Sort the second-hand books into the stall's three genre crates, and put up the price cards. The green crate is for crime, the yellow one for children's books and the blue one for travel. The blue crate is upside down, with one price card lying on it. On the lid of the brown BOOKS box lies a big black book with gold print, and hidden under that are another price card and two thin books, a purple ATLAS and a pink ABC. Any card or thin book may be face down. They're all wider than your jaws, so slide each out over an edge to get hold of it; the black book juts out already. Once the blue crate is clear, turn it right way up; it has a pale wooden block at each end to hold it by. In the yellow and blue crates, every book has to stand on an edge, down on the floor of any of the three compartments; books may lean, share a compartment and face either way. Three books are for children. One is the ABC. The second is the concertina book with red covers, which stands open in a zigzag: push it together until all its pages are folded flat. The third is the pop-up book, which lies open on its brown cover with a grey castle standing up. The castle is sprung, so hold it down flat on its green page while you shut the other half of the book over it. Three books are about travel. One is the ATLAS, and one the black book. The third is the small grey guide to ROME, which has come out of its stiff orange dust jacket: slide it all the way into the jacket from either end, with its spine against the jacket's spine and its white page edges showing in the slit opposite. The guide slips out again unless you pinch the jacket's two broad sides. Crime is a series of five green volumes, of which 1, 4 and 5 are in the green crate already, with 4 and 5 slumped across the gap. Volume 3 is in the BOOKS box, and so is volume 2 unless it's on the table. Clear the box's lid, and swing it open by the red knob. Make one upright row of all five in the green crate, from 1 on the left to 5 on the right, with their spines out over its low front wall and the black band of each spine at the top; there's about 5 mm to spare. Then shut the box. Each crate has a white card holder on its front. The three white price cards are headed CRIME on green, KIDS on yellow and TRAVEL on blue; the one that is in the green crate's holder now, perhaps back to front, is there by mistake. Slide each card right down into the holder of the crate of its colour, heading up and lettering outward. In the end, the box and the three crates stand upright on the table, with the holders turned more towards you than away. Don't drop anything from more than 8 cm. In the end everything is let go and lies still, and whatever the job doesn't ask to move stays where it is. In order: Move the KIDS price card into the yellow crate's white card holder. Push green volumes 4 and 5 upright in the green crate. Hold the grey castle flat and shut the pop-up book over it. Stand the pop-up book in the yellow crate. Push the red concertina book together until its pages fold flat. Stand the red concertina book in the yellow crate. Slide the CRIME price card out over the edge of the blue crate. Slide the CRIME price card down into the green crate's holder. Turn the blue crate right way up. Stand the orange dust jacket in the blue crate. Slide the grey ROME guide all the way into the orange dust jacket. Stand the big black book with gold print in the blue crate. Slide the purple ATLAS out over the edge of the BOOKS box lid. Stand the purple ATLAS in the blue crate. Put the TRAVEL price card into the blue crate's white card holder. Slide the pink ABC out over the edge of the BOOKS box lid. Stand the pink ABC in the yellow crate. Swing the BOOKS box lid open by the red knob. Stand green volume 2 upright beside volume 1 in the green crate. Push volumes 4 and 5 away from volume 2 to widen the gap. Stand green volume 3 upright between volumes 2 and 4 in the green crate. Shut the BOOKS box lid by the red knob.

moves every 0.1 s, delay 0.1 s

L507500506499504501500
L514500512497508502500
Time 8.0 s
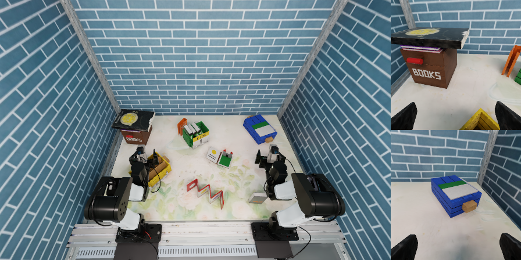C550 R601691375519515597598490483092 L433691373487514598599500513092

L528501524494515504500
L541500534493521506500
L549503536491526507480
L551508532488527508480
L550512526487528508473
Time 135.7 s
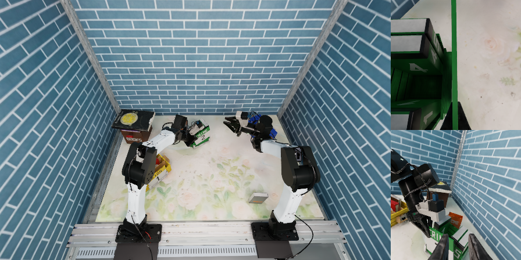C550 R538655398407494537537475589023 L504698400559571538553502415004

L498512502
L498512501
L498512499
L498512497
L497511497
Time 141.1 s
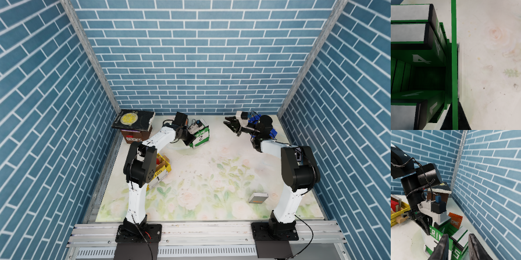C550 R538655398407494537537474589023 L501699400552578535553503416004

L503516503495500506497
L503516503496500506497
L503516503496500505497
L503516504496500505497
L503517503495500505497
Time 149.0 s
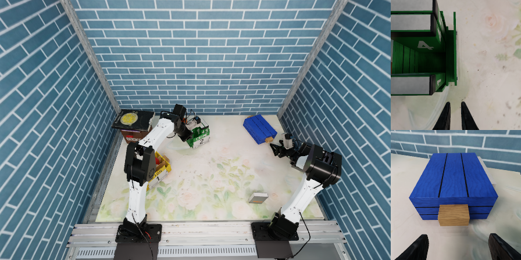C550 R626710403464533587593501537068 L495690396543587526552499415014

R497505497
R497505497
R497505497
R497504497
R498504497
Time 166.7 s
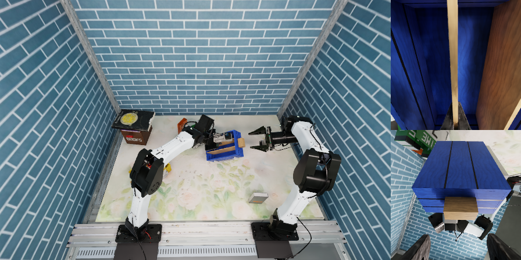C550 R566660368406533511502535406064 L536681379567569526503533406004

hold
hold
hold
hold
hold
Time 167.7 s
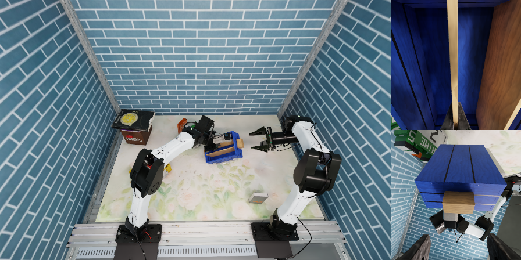C550 R567661368407535510502532405064 L533685377562574524508525404004

L453534440472476530497
L444536437473475534497
L438537437475475537497
L436534442479477537497
L438529446482480536497
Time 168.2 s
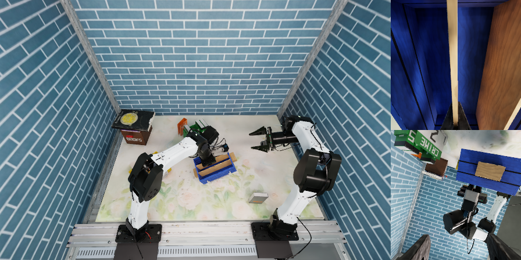C550 R567661368407535510502532405064 L520696357530595511529502404004

L448522458487486530497
L457516468490490524497
L468509479494494517497
L475504485496497513497
L480501488497499510497
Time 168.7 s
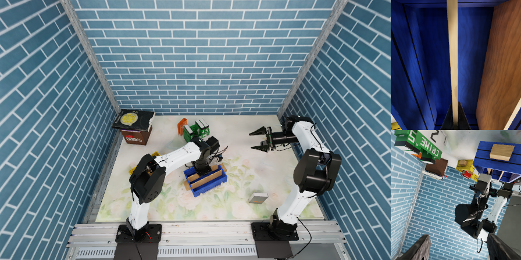C550 R567661368407535510502532405064 L509703346507600502543499410004

L482500488497500509497
L482500488496500509497
L483500488496500509497
L484501489496501508497
L488500490497501506497
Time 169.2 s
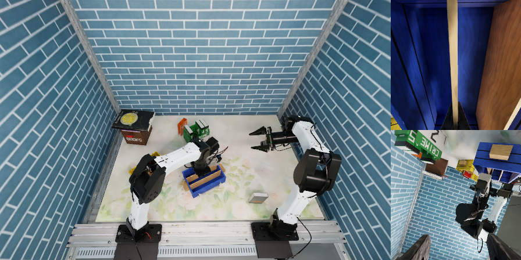C550 R567661368407535511502533405064 L507703345503600501544500410004

L491500493498501504497
L494500495498500503497
L497500498
L499501499
hold
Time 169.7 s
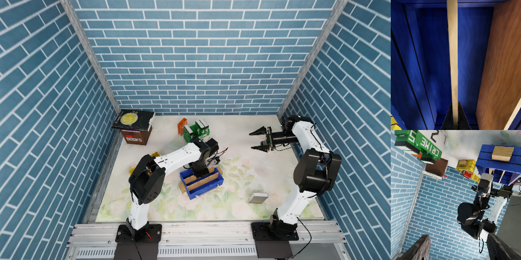C550 R567661368407535511502533405064 L504703343498600499544500410004

L502501502
L502501502
L502501502
L502501502
L502501502
L502501501
L502501501
L502501502
L501506501
L500513500
L498520499
L495527496498500502497
L495527495498500502497
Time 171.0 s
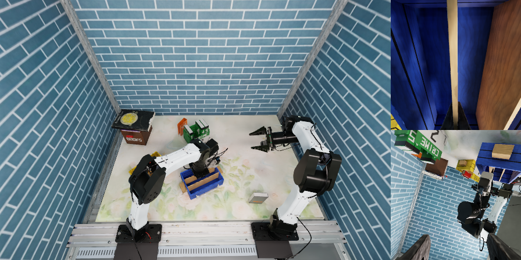C550 R567661368407535511502533405064 L505705343499600500544500410004

L497524497
L498522498
L497522498
L497518497
L496515497498500502497
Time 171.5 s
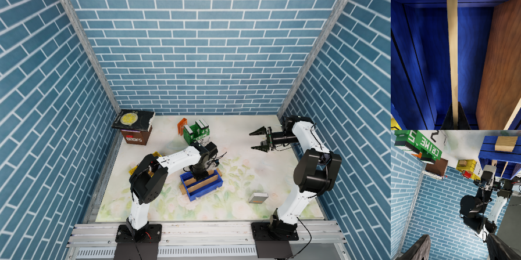C550 R567661368407535511502533405064 L505710343499600500544500410004

L496512496498500502517
L495512496498500503517
L495512495497500503513
L494512495497500503500
L494511495497500503500
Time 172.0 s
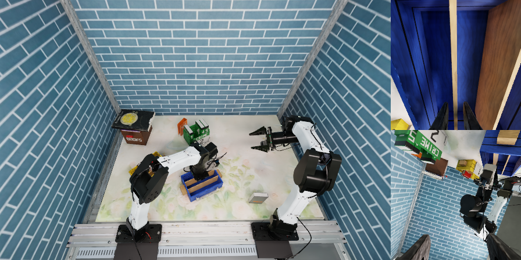C550 R567661368407535511502533406064 L505711343500600501544501410019

L495510496497500503500
L497499497
L499487499
L500472499
L501460501
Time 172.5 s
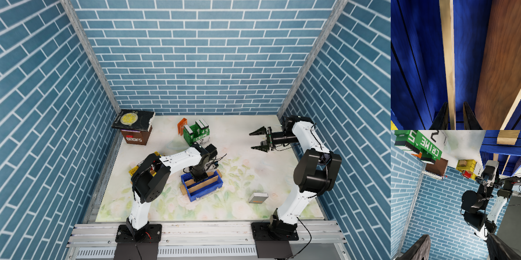C550 R567661368407535511502533406064 L503712342497600497544499410019

L502459501
L499462498
L497472496
L497479496
L498483498
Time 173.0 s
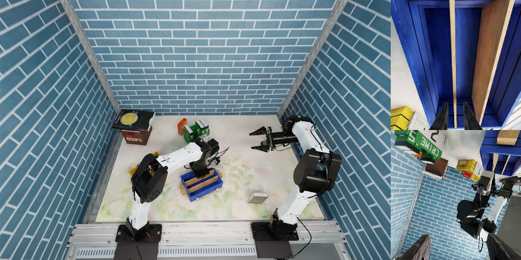C550 R567661368407535511502533406064 L504704343496600497544499410019

L499483500
L501483501503500497500
L501484501503500497500
L502485501503500497500
L501488501502500498500
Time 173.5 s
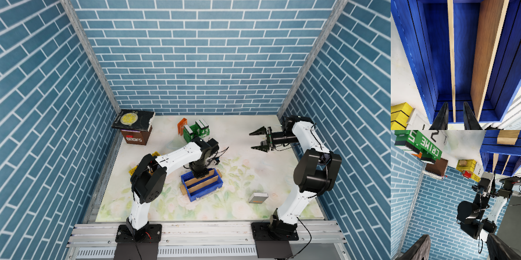C550 R567661368407535511502533406064 L504702342496600497544499410019

L501494501
hold
hold
hold
hold
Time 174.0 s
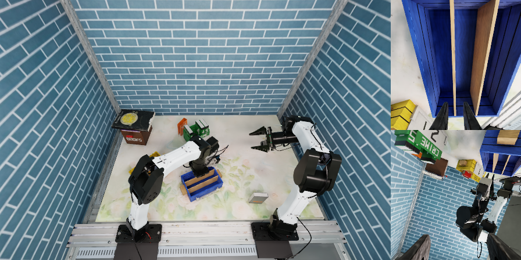C550 R567661368407535511502533406064 L504699342497600498544499410019

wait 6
L499499509501498498500
L497496518503495495500
L495493533505492492500
L492490546507488489500
L488490559509486487509
L486491566511485485509
L481495573512484484517
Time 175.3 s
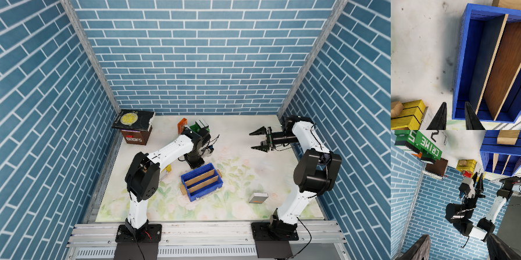C550 R567661368407535511502533406064 L499698356505600504556500417025

L478499578513484483512
L475500581514486483517
L475501583516487483511
L474500579517490484513
L474498576518491485507
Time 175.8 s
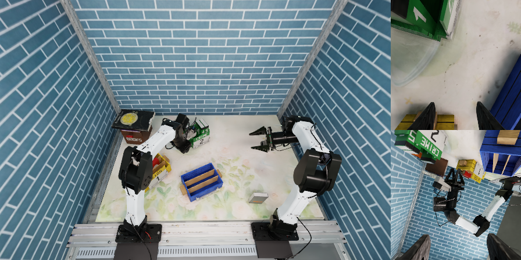C550 R567661368407535511502533406064 L484697382519596521576499435051

L479496568518494486500
L484494562517496487500
L491491557518498488500
L494488555519499488500
L497485556520500488500
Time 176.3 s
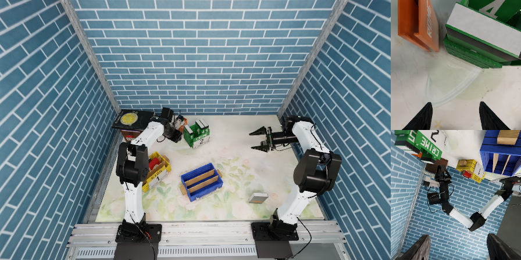C550 R567661368407535511502533406064 L473697403529588539583498444056

L498483559521500487500
L501486553519501489500
L504489545517501491500
L505491531512502494500
L505492522509502496500
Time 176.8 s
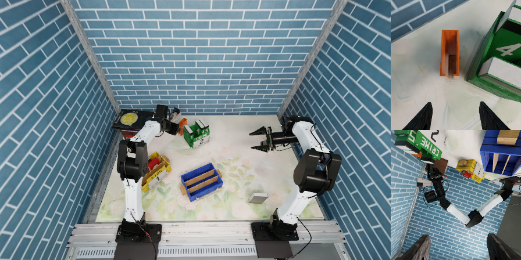C550 R567661368407535511502533406064 L472695418536576553584498445056

L503493516507501497500
L502495513506501497500
L501497512505501498500
L501497511505501498500
L500499510504500498500
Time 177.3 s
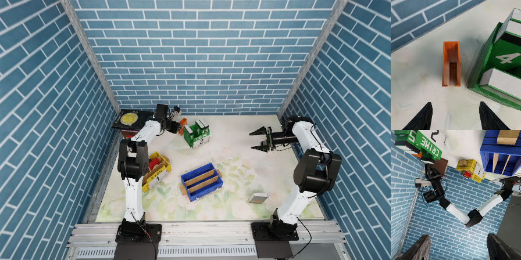C550 R567661368407535511502533406064 L473693421539573556583499444056

L499499507
L499499504
hold
hold
hold
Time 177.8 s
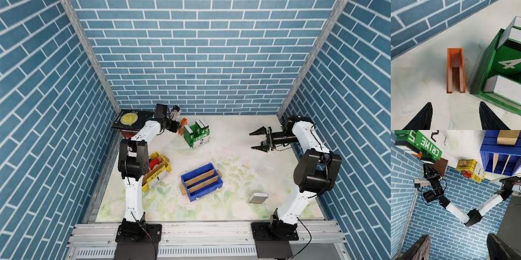C550 R567661368407535511502533406064 L473693423540571559583500444056

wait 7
L504507504
L507513509
L511518515
L512520518
L513515518
L514510517
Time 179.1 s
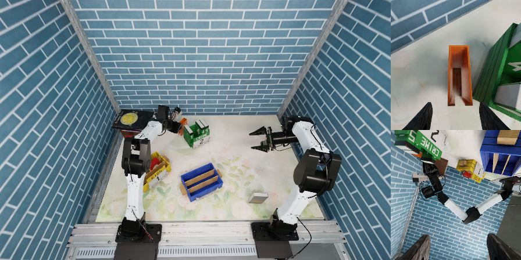C550 R567661368407535511502533406064 L474700426540572557583497445056

L511502513503500501500
L507497509503499501500
L503495505503499501460
L502495504503499501460
L503495504503500501462
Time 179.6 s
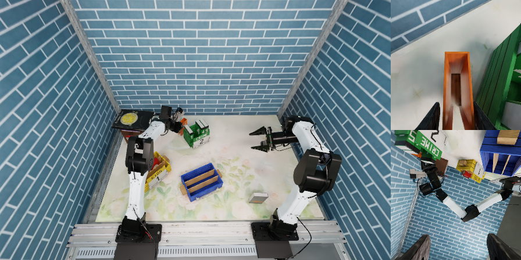C550 R567661368407535511502533406064 L476703429540572557583497445031

L503496503503500501477
L503496503502500501477
L502496503502500501477
L501497502
L500497502
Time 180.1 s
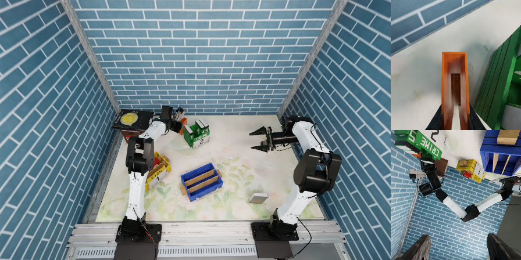C550 R567661368407535511502533406064 L477703430539572558583499445024

L500491502
L500485501
L500479500
L499477497
L499478494
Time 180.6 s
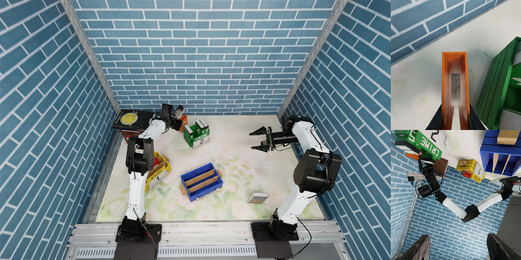C550 R567661368407535511502533406064 L477698432539570560584501445024

L499480493
L499487492
L499491492
L499494493
L499494494
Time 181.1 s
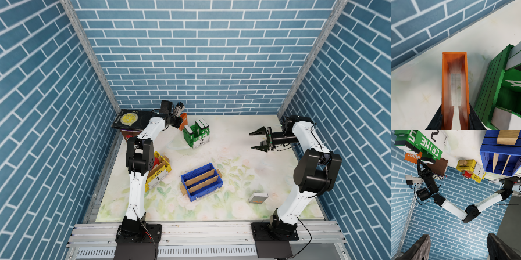C550 R567661368407535511502533406064 L477694432539571559584500445024

L499492496
L500490498
L500490499
L500490500
L500490500
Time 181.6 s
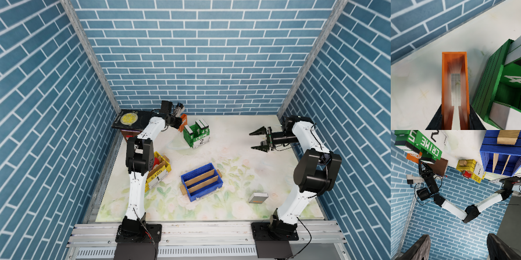C550 R567661368407535511502533406064 L477695430539573557584499445024

L500492500
L500496500
hold
L500503500
L500503500
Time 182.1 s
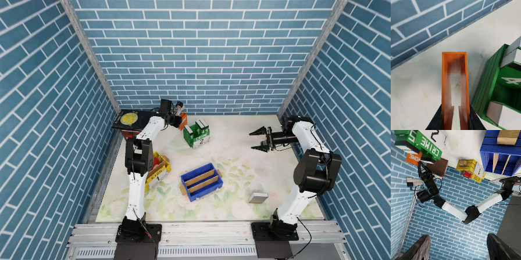C550 R567661368407535511502533406064 L477692430539571559584500445024

L500503500
L500503500
L500503500
L500503500
L500503500
L500503500
L500494500503500502490
L500485500506501504490
L500473499510501506490
L501461499514501508490
L503453497517502508490
L504451496517502508490
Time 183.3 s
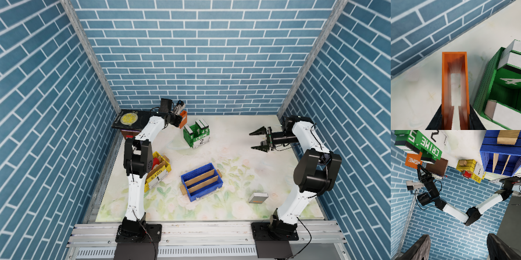C550 R567661368407535511502533406064 L477685430536568564582508444024

L507453491516502508490
L509455487515502508490
L516460475513503507490
L523462465511505506490
L531471451506507504490
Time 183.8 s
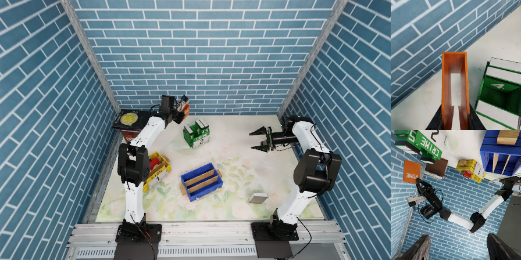C550 R567661368407535511502533406064 L483668423535558573578525443024

L536479442502509502490
L537494434497510500490
L535506430493510500490
L530518428489509499490
L527525427486509499490
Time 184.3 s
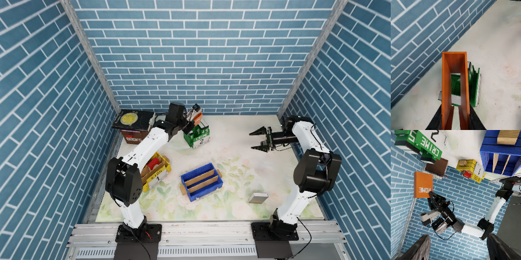C550 R567661368407535511502533406064 L499660397546558568568527431024

L523529425484509499490
L522530424484510499490
L520530422484511498490
L518530421484512498490
L515531426484512498490
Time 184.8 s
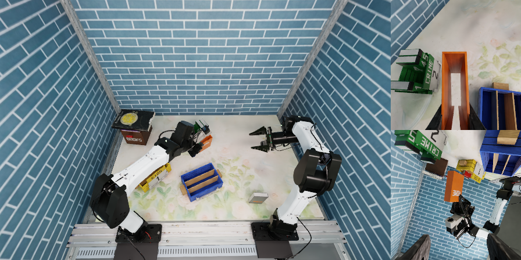C550 R567661368407535511502533406064 L509669366556566550555515418024

L512531432485512498490
L508529450487508499490
L505526465489505499490
L503516482493502499490
L502509492496500499490
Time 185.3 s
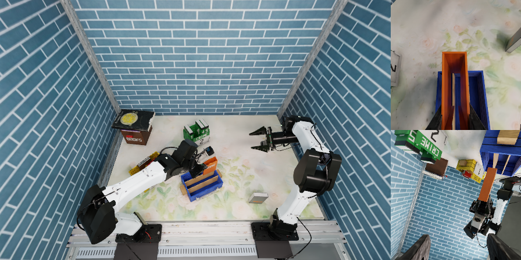C550 R567661368407535511502533406064 L513678343563571532543503410024

L502503498
L502502499
L501503499
L501504498
L501504498
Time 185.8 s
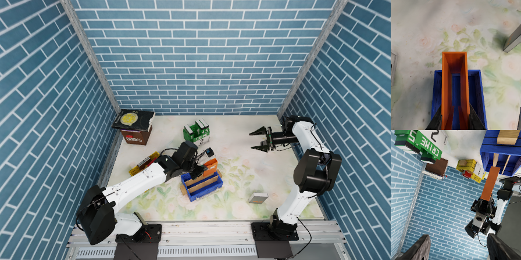C550 R567661368407535511502533406064 L514679343563571532543501410024

L500504498
L500503499
hold
hold
hold
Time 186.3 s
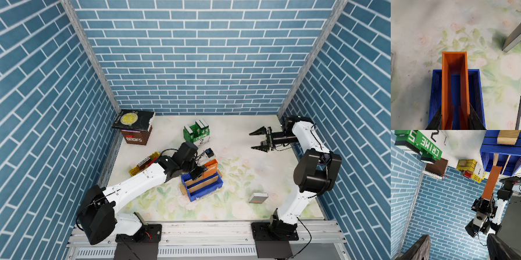C550 R567661368407535511502533406064 L514680342564571531544500410024

L500509500499500502490
L500516499498500504490
L500526499498499505490
L500533500498499505490
L499540502498499505490
L499540505500498503490
L499540505500498503490
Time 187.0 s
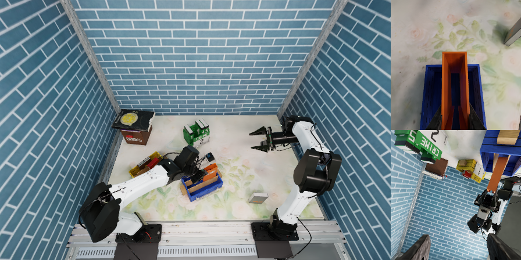C550 R567661368407535511502533406064 L514688341563572529543499410024

L496544502498498504490
L500529504
L502517506
L503508507
L502505506
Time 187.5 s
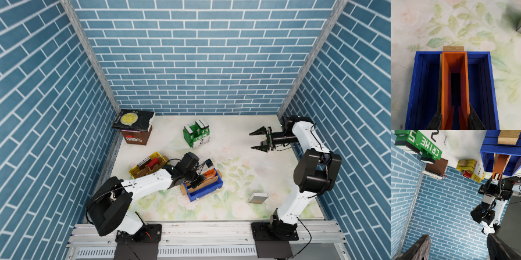C550 R567661368407535511502533406064 L513701340560575528544498410024

L501504504501499501516
L499505503501499502516
L499506502500499502515
L498507502
L497507501
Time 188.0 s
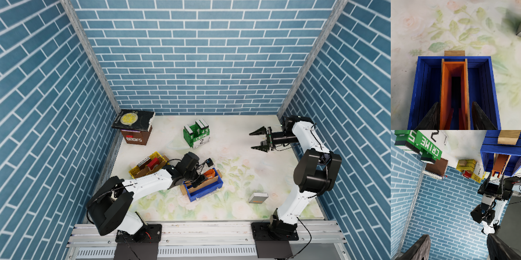C550 R567661368407535511502533406064 L514700341562573529543499410039

L497506501
L493497498
L489491496
L481482491
L476472488
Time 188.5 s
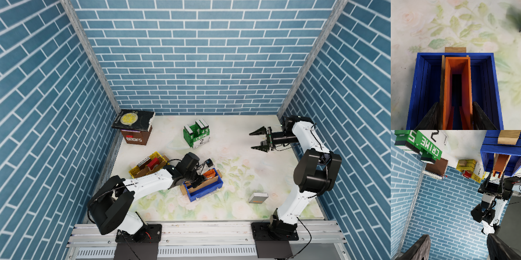C550 R567661368407535511502533406064 L513701341560575529544499410039

L476472489
L478478489
L485490490498502502500
L491494492498503502500
L496494495
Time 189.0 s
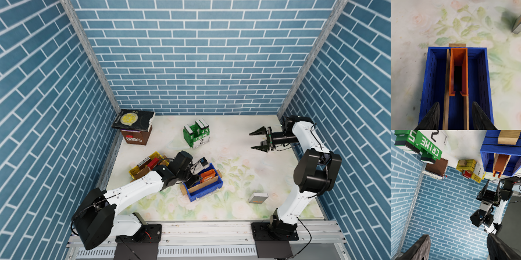C550 R567661368407535511502533406064 L506693338559575530546500411039

L498493497
L499491499
L499490500
L500490500
L501490501
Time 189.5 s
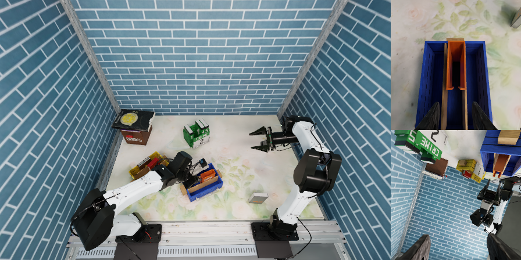C550 R567661368407535511502533406064 L505694337558576528544499410039

L502493501
L501497501
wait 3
L508495501502501498500
L516489502503503496500
L534483499505508492500
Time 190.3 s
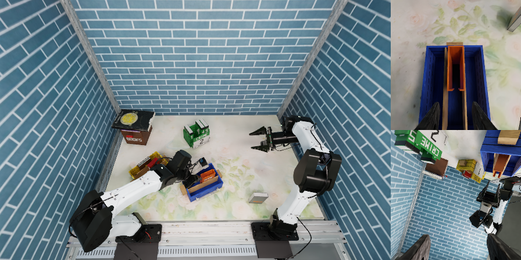C550 R567661368407535511502533406064 L506691337560575529543500410039

L550480497506513489500
L562487490504517489505
L566494486502518489505
L570501479501519489507
L573505475501519489500
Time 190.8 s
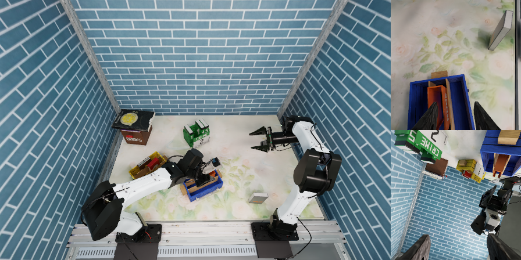C550 R567661368407535511502533406064 L524686335572567520527500404044

L577508471501519488505
L579508469501518487500
L574507469501516486500
L568505469501514486500
L553503477501510488500
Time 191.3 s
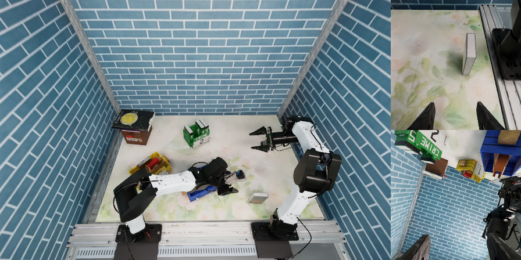C550 R567661368407535511502533406064 L552692323581559501502499400050

L541502484501507490500
L525501492500503493500
L514501496499501496500
L508502497
L506504497
